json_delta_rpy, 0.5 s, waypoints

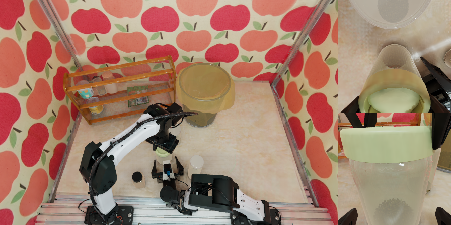R 223 72 53, 98 17 -4, 17 -98 0, 96. L 256 82 144, 0 0 -100, -48 -88 0, 78. Camera -97 33 919, 57 3 -82, 2 -100 -2

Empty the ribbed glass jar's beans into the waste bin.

{"right": {"position": {"x": 16.6, "y": 6.9, "z": 3.3}, "rotation": {"roll": -0.3, "pitch": -0.6, "yaw": 1.0}}, "left": {"grip": 0.63}}
